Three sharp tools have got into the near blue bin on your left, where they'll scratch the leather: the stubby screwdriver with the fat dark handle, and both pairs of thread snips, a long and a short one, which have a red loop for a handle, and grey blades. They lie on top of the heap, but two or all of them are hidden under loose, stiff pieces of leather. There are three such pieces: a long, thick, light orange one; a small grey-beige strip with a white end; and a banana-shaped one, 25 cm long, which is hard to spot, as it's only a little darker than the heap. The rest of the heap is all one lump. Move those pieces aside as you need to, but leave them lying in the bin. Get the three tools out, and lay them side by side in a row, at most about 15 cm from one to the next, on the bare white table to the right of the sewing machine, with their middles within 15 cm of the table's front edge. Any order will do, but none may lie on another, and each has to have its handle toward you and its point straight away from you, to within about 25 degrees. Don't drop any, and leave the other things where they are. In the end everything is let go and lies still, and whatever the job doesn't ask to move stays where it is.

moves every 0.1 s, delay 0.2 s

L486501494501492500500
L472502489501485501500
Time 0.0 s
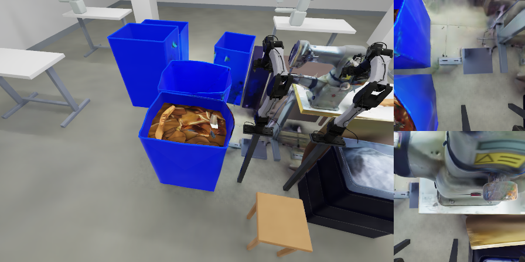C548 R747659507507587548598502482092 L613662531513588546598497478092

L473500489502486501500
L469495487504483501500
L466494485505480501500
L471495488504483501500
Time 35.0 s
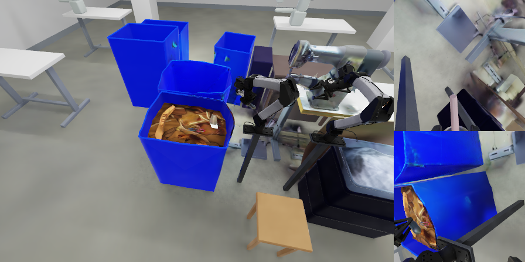C548 R697682499439568542561573470075 L597712505530590532572457555024

R471497502497498518495 L546497519503493477500
R471494503497498519495 L545495521503492477500
R472494503497498518500 L542495521503493478500
R472494503496497518500 L543493520503493477500
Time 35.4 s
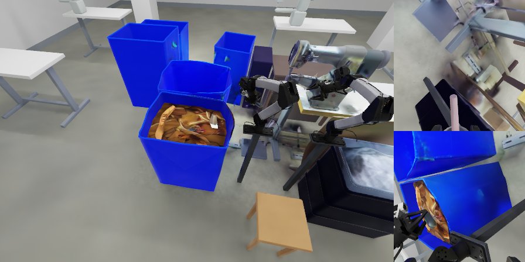C548 R690684499429560538550580466070 L613711508547582532560444557024

R472495504495497519500 L544491520503493476500
R475495504495497518500 L541491518502494477500
R476495503494497518500 L542487517502494476500
R475493503495496519500 L543484517502495475500
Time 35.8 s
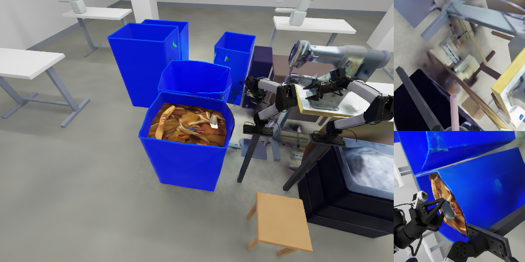C548 R683684500421551535538585462070 L625709510560573534547434558024

R477494501495496518500 L539484515503496477500
R478493501495496518494 L539479514503497476500
R479491501494496519494 L540475513503497474500
R482491500495495517500 L536475511504498477500
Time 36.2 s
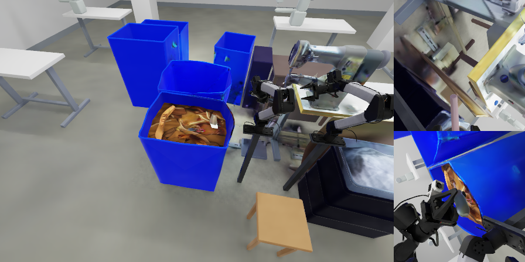C548 R678684501414541532525587458066 L637706512571560536533426559024

R484491499495495518500 L534471508504499476500
R485490498496494517500 L531467507505499477500
R486490497496494517500 L530467505505500477500
R489490497497494513500 L522473506505500482500
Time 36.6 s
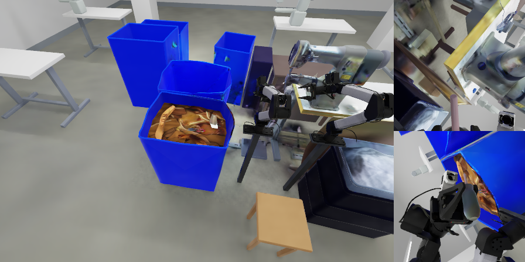C548 R675684502409531529515587453065 L645701511579548538520421558024

R491491496498494511495 L517475506504500484500
R492492495499494510495 L514476505504501486500
R493495494498495509500 L515477502505502487500
R494496495498495508500 L514478501506502489500
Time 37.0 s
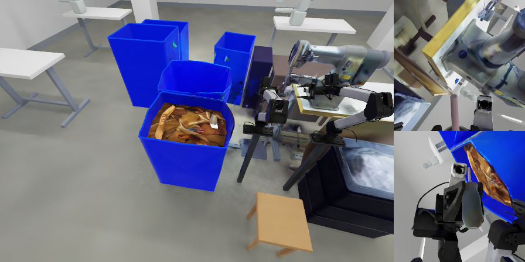C548 R673682502406522527507587451061 L650695512584536540508418557024

R494496495498495507500 L512481501506502490500
R495496495499495507500 L510482502506502491500
R495498495498496506500 L509484502505501491500
R495498495498496506500 L510484501505502492500
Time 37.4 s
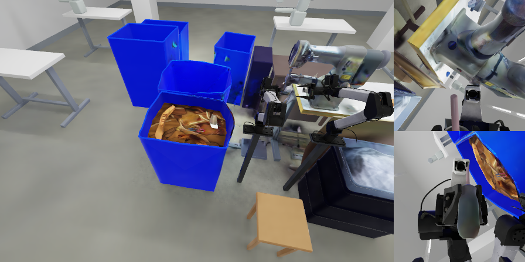C548 R672682502405517525502586449061 L653691511587529540502417556024

R496497495499496506500 L509485501506502492500
R496498495499496505500 L507487503506501494500
R496499495500496503500 L505490504505501495500
R497499496500496502500 L504491504505501496500
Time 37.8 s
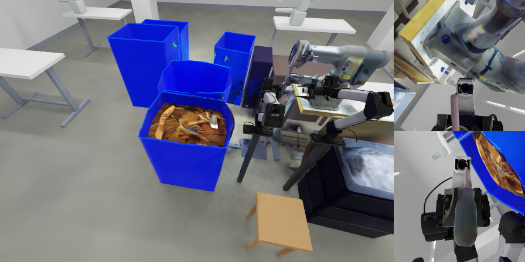C548 R672681502404514524499585448061 L654689510589525539499417555024

R497500495500496502500 L503492504505500496500
R497500496500497502500 L503493504505501497500
R498500496 L503494504505501497500
R499500498 L503493503505501498500
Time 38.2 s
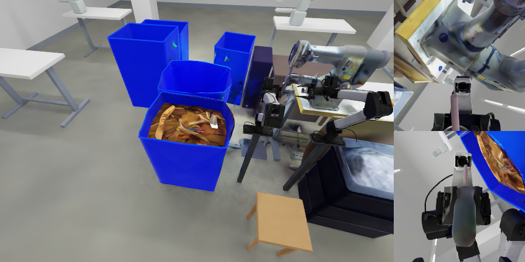C548 R671681502403512522499586448061 L655689510589524539498417555024

L503493503505501498500
L502493502504501498500
L501495502503500499500
L501497501
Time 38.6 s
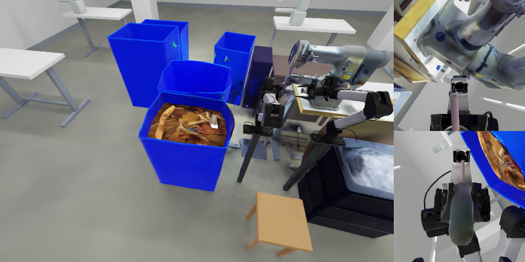C548 R671681501403511521499586448061 L655687511589521540496415552024

hold
hold
hold
hold
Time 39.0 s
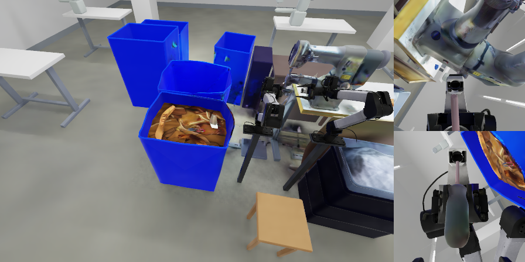C548 R671681501403511521499586448061 L656686511590519540496414551024

hold
R490501502
R482500504
R478500506
R482499510501504499500
R486498512501506499500
